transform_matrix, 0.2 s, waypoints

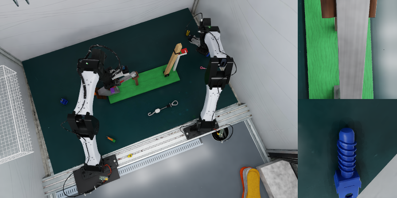R 425 -513 46, -1 -31 -95, 54 -80 26, 39. L 380 54 137, -13 -42 -90, -99 6 12, 28. Camera 9 12 1093, 23 -8 -97, -34 -94 0
right matrix: 0.842 0.539 -0.007 0.425 0.511 -0.802 -0.311 -0.513 -0.174 0.258 -0.950 0.046; gripper: 0.039
left matrix: -0.004 -0.991 -0.132 0.380 -0.905 0.059 -0.422 0.054 0.426 0.118 -0.897 0.137; gripper: 0.028

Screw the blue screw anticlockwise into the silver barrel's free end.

right matrix: 0.850 0.527 -0.005 0.427 0.500 -0.808 -0.311 -0.514 -0.168 0.262 -0.950 0.042
left matrix: -0.005 -0.992 -0.126 0.380 -0.904 0.059 -0.423 0.054 0.427 0.112 -0.897 0.138; gripper: 0.000
